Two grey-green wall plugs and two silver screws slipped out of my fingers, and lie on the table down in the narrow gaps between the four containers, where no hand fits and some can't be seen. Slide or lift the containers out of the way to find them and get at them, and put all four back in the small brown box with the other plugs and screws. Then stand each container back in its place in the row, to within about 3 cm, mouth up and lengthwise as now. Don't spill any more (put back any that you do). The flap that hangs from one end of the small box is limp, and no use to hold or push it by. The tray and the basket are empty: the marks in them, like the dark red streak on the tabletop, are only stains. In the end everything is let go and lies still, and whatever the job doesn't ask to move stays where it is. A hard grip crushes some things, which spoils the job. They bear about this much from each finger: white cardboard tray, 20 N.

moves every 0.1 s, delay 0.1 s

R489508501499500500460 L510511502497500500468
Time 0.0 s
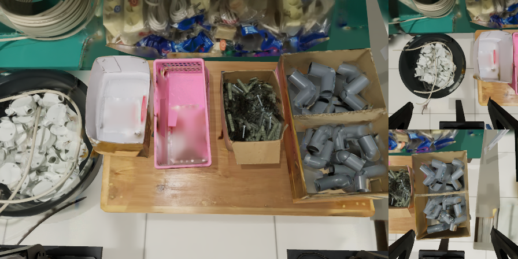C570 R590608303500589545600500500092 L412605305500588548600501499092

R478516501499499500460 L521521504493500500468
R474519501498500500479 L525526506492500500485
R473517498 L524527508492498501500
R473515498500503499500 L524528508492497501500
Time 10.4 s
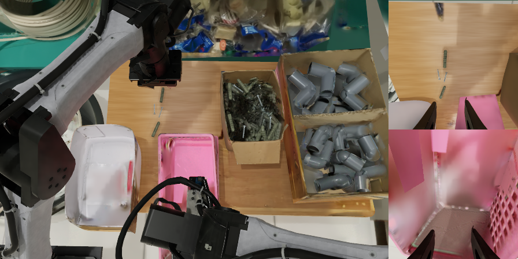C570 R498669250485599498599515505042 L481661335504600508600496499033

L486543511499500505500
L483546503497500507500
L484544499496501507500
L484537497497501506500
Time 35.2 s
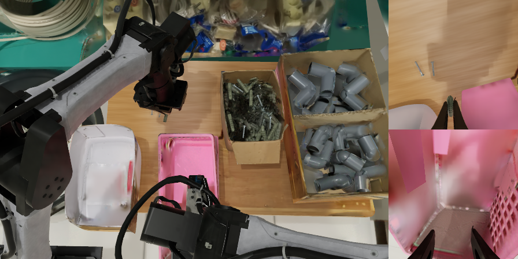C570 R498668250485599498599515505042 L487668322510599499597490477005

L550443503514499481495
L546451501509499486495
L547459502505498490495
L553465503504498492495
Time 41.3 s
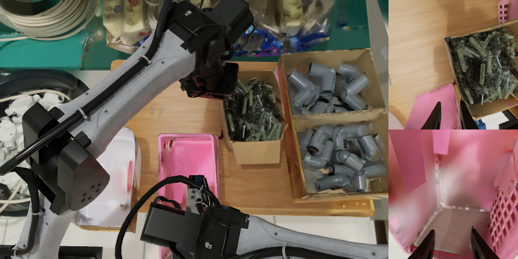C570 R498668250485599498599515505042 L507654324519598507596483478021

L461494502499502503500
L458497501499502504500
L453499501498502506500
L462497502499501504500
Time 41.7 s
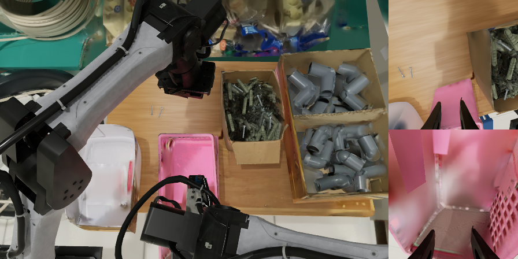C570 R498668250485599498599515505042 L495656325514599504597487479021

L466505501500502504500
L467514499499502505500
L465521500499502506500
L471516502500501504500
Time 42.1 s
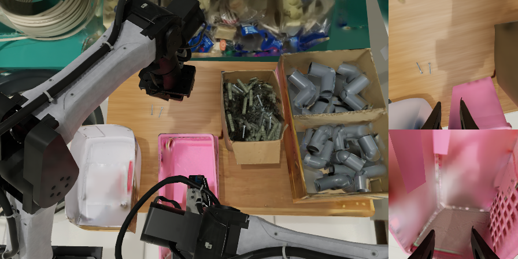C570 R498668250485599498599515505042 L487661325508600500597492479021

L476518502500501504500
L481523502500501505500
L482528501499501505500
L484523500499501505500
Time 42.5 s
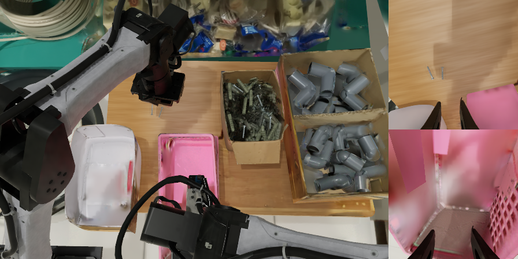C570 R498668250485599498599515505042 L481668326503600499598497479021

L487526499498500504500
L490529499498500502500
L491531497498500502500
L490528496497500502500
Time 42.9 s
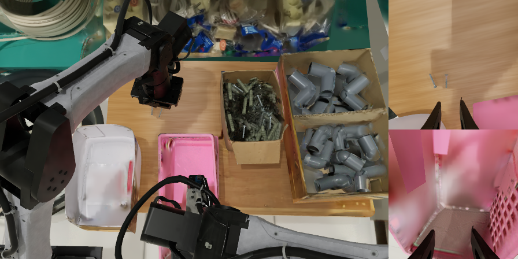C570 R498668250485599498599515505042 L479674326501600500598499478021

L491524496497500502500
L492518497498500502500
L492517497498500502500
L492517497
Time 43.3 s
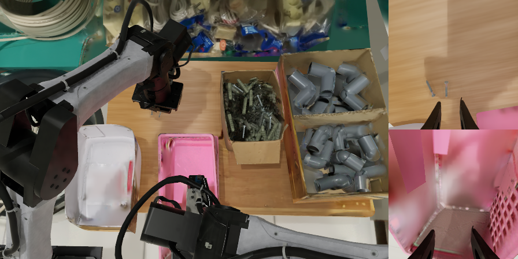C570 R498668250485599498599515505042 L479678326500600500598500478021

L492518497
L492520495497500501500
L492519496497500501500
L492518495497500501500
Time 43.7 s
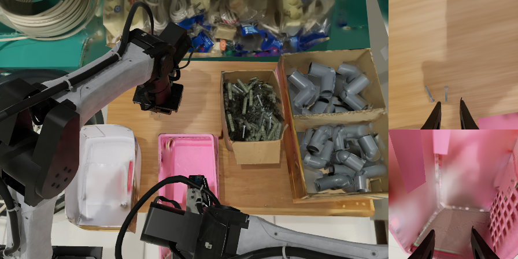C570 R498668250485599498599515505042 L479680326500600500598500478021

L492515496497500501500
L492513496497500501500
L493511496
L493511496
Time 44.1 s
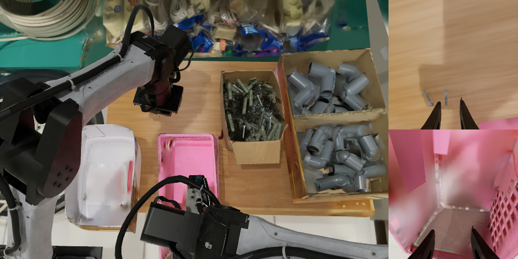C570 R498668250485599498599515505042 L479682326500600500598500478021

L493511497
L494509497
L496505498
L497505498
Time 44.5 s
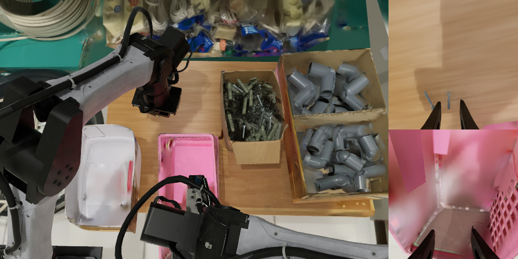C570 R498668250485599498599515505042 L478683326500600499598500478021

L497505498
L497505498499500501478
L497505498499500501478
L496504498499500501494
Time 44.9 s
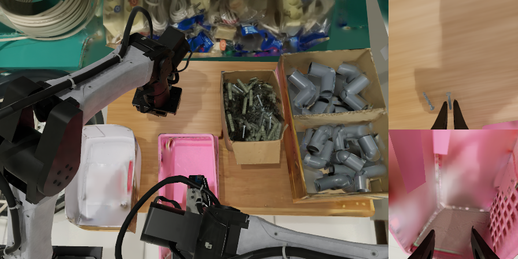C570 R498668250485599498599515505042 L478683326500600499598499478004

L497505497
L497504497
L497504497
L497504497
L497504497
L497504497
L497504497
L499486499
L502468500500500500498
L517449501505500494498
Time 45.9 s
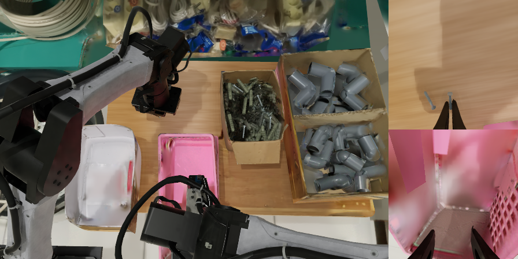C570 R498668250485599498599515505042 L476682323498600494598501478003

L535433507513500486498
L548424501516499481498
L543433500514499484498
L549434496514499482498
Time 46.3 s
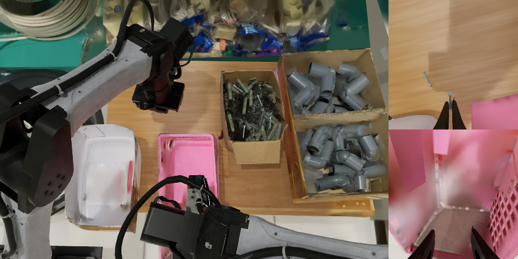C570 R498668250485599498599515505042 L482672324504600502597497477003

L549445496512498483498
L552447494512498482498
L553446493512498482498
L540451496510498485498
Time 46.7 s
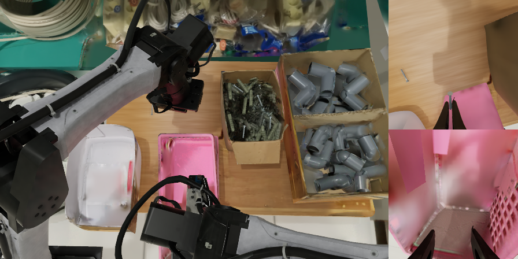C570 R498668250485599498599515505042 L495664322514598511596489476003

L541457497507498488498
L546462498506498490498
L554468497505498492498
L541482494502498495498
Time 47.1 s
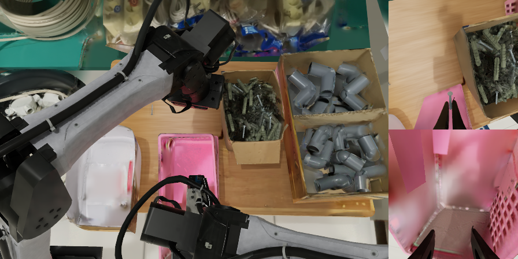C570 R498668250485599498599515505042 L507655322523596518595482475003

L538492494500498497498
L539490496501497498498
L545487498502497497498
L539487496502498497498
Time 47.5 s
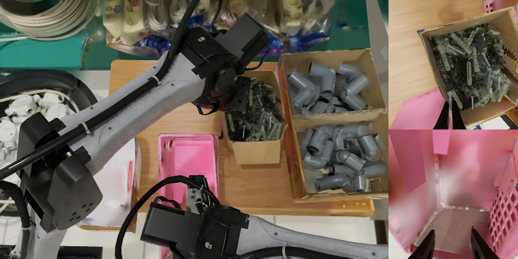C570 R498668250485599498599515505042 L521656320523596516595481475003

L528495497502498496498
L519499499503497497498
L515501500503498497498
L514504498502498498498
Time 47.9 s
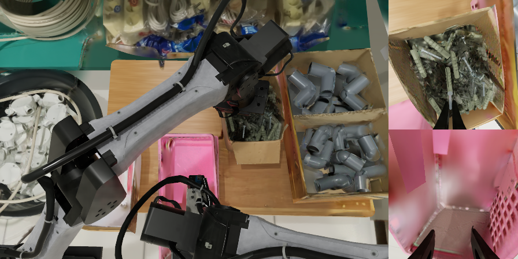C570 R498668250485599498599515505042 L527658319524595517595480476003

L512504496
L510505496
L509505496
L509505496
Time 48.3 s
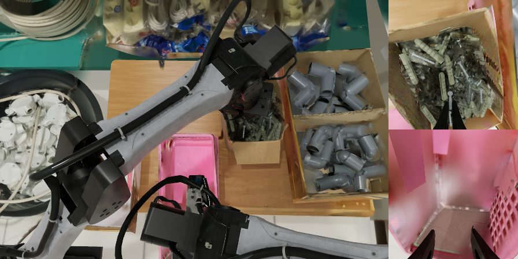C570 R498668250485599498599515505042 L529660320525595518595480476003

L509505495
L509504495
L507502495
L506499495
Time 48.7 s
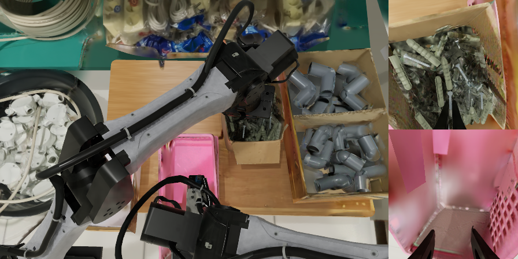C570 R498668250485599498599515505042 L530663319525595518595480476003

L505497496
L505497496
L505496496
L505496496
L505496497
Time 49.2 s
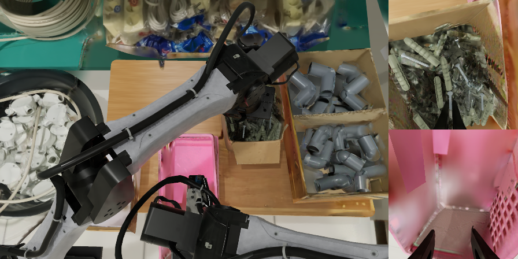C570 R498668250485599498599515505042 L531663319525595518595480476003

L503497498
L502496501
L501497501
L501497501
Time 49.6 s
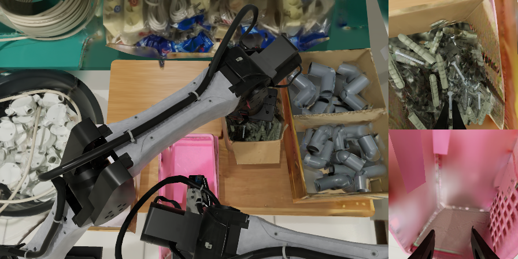C570 R498668250485599498599515505042 L531663318525595518595480477003

L501497501
L501497501
L501497501
L501497501
L501497501
L501497501
L501497501
L501497501
L501498500
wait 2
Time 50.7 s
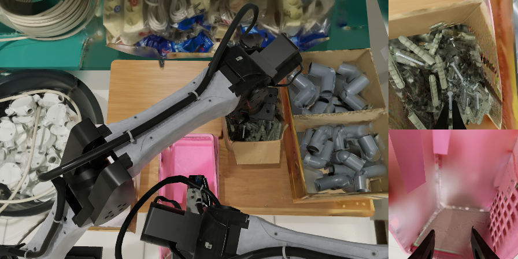C570 R498668250485599498599515505042 L532663319525595519595479477003

hold
L500499500500500500524
L500500500500500500524
L500500500500500500516
hold
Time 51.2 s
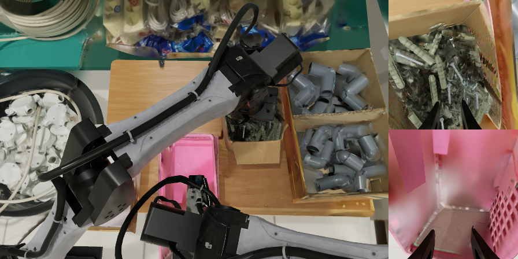C570 R498668250485599498599515505042 L532663319525595519595479477025

hold
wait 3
L495481499
L491462498
L480463503
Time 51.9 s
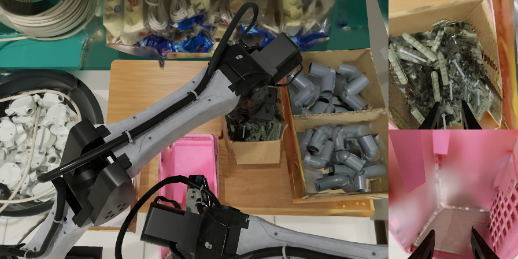C570 R498668250485599498599515505042 L530660317524596518595481477026

L470474508
L457485507499500500500
L463485507
L465486506499500500500
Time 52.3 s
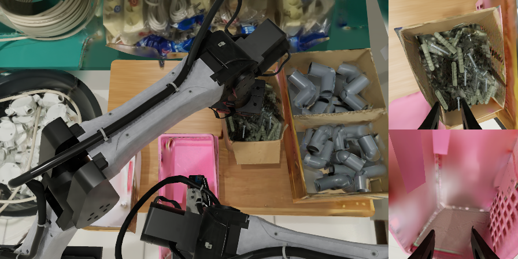C570 R498668250485599498599515505042 L522655319522596518596482479026

L462490503497499501500
L457492502496499502500
L463491502496499501500
L462491501496499502500
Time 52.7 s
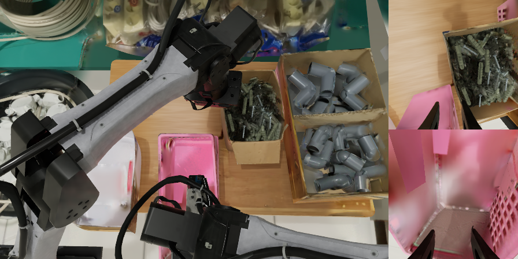C570 R498668250485599498599515505042 L509654323517597516598485483026

L461492500495499502500
L455494500494498503500
L463493500495498502500
L463496500496499502500
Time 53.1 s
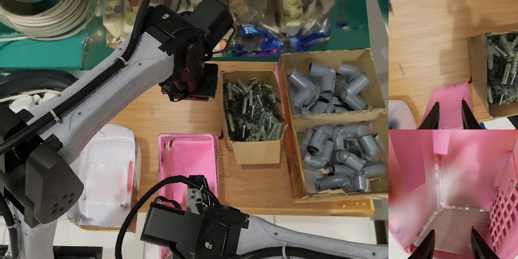C570 R498668250485599498599515505042 L498653324513598513599489487026

L461500499495499502500
L455502500494498503500
L464500499496498502500
L469507499496499502500
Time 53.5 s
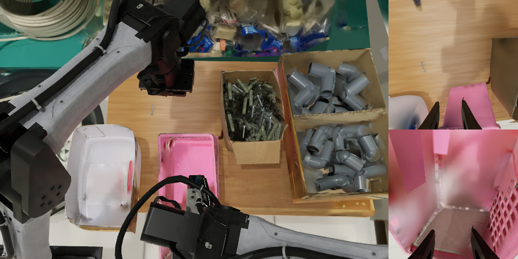C570 R498668250485599498599515505042 L486656327508599508599493492026

L471515498496499502500
L469523499495498503500
L473518501496498502500
L479523500496498502500
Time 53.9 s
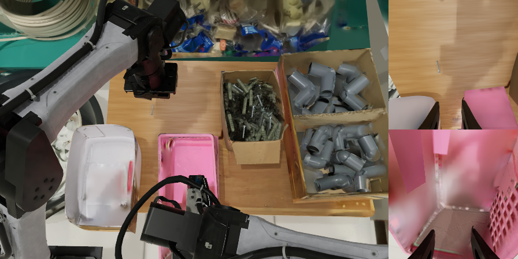C570 R498668250485599498599515505042 L477661327504600503600496496026

L483532499495498503500
L483539497494498505500
L484534497494498505500
L487533495495499504500
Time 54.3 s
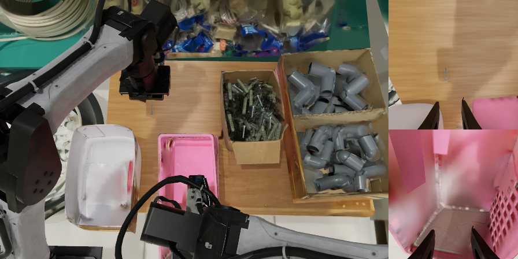C570 R498668250485599498599515505042 L474668328502600501600498498026

L491530496497499502500
L491529495497499502500
L491528494496499502500
L491525494496499502500
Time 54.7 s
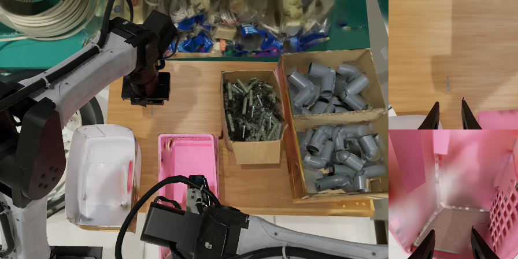C570 R498668250485599498599515505042 L473675328501600501600499498026

L491519494496499502500
L491517494496499502500
L491518494497499502500
L491519494497499502500
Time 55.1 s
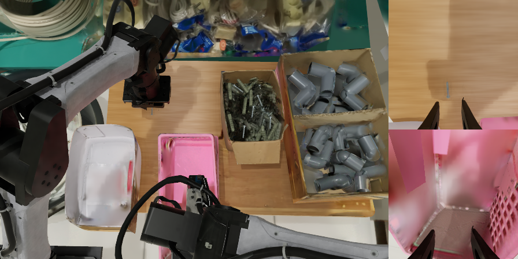C570 R498668250485599498599515505042 L473678328501600500600499498026

L491520493496499502500
L491519494497499502500
L491519494497499502500
L491516493497499502500
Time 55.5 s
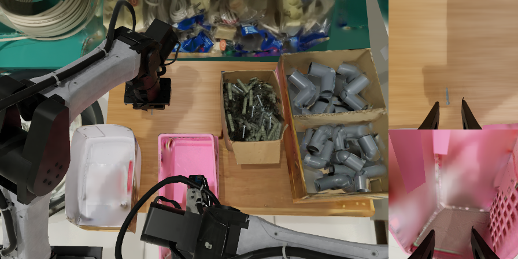C570 R498668250485599498599515505042 L473681328501600501600499498026

L491513493496499502500
L491511494496499502500
L492511494497499502500
L492510495497499501500
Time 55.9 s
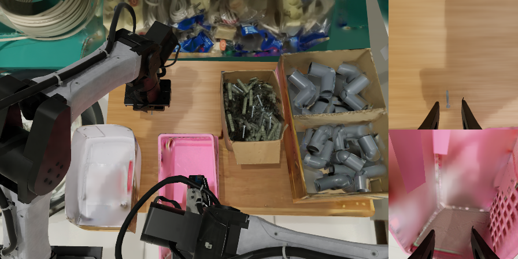C570 R498668250485599498599515505042 L473682328501600500600499498026

L492509495497499501500
L493508496
L496506497
L498505497
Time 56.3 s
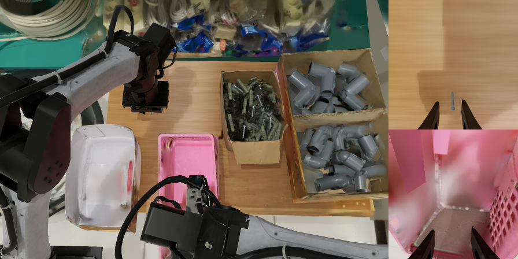C570 R498668250485599498599515505042 L472683328500600499600500499026

L498505497
L498504497499501501474
L498504497499501501474
L497504497499501501492
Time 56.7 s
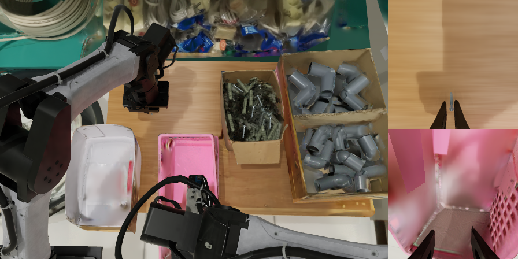C570 R498668250485599498599515505042 L472683328501600499600499499006

L497504497
L497504497
L497504497
L497504497
L497504497
L497504497
L497504497
L500486498
L502467500
L518449500504500495498
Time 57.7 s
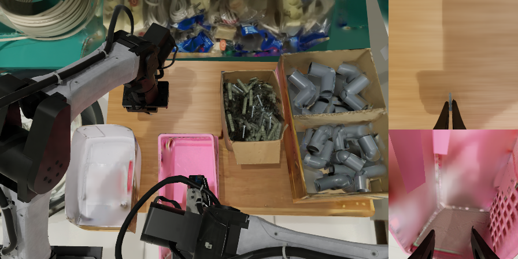C570 R498668250485599498599515505042 L470682325498600494600502499003

L539436507512500488498
L554431499515500485498
L547439499513500486498
L552439495513499484498
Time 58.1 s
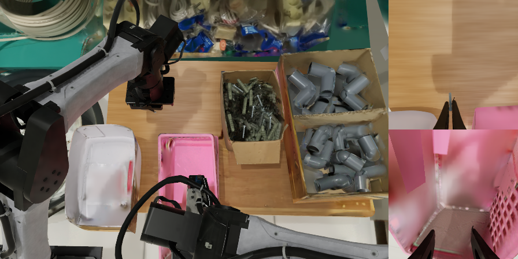C570 R498668250485599498599515505042 L480671324503600502600497496003

L557442491512498483498
L565437489512497482498
L555443493511498483498
L549452495508497486498
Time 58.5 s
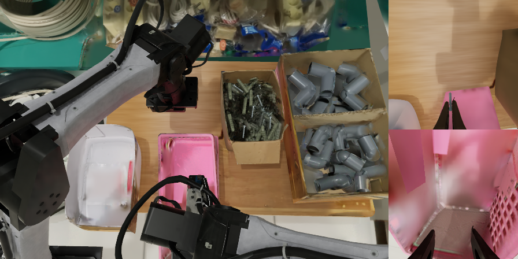C570 R498668250485599498599515505042 L492664321510599508599490495003

L546460496506497490498
L550465496505497492498
L542477493502498494498
L539489493500498496498
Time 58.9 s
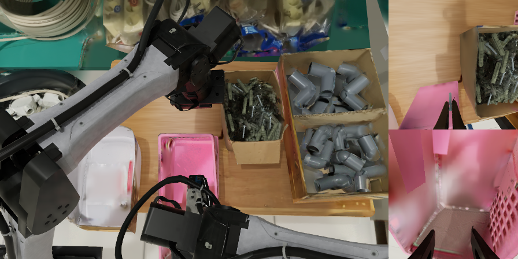C570 R498668250485599498599515505042 L508655319519597514598482495003

L541490494501497497498
L545489496502497496498
L540487493502498496498
L529494495502498496498
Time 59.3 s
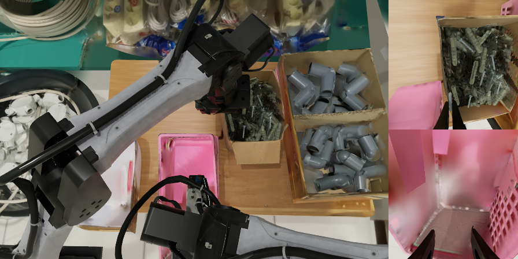C570 R498668250485599498599515505042 L518656318518597513598482496003

L520499499503498496498
L515502499502498497498
L514504498502499498498
L512506496
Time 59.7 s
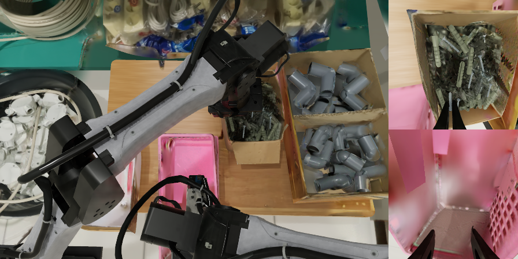C570 R498668250485599498599515505042 L523658318519597514598481497003

L511506496
L510505495
L510504496
L510504495
